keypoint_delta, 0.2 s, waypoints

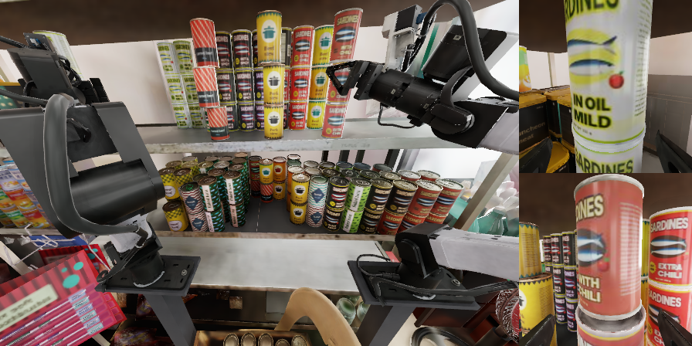R 199 -25 461, -53 -33 78, 82 1 57, 91. L -502 -19 508, -53 -27 80, 83 0 55, 91. Camera 425, -2 46 89, 100 4 0

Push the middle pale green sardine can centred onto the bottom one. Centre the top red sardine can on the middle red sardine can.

R498477504502476490509477495 L497528511488519503487518488
